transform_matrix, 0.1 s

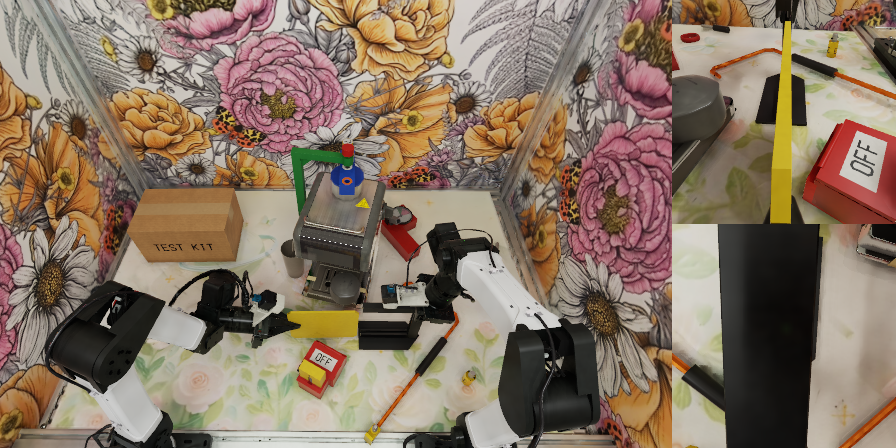R 253 -227 114, 0 25 -97, 100 -1 0, 14. L 244 53 80, 4 -96 -27, -100 -4 2, 5. Camera -124 -52 883, 64 1 -77, 1 -100 -1
right matrix: 0.005 1.000 0.003 0.253 0.969 -0.005 0.248 -0.227 0.248 0.001 -0.969 0.114; gripper: 0.014
left matrix: 0.029 -0.999 0.035 0.244 -0.269 -0.042 -0.962 0.053 0.963 0.018 -0.270 0.080; gripper: 0.005

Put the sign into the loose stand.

right matrix: 0.005 1.000 0.003 0.253 0.969 -0.006 0.248 -0.227 0.248 0.002 -0.969 0.114; gripper: 0.000
left matrix: 0.001 -1.000 0.018 0.251 -0.268 -0.018 -0.963 0.050 0.963 -0.004 -0.268 0.084; gripper: 0.000
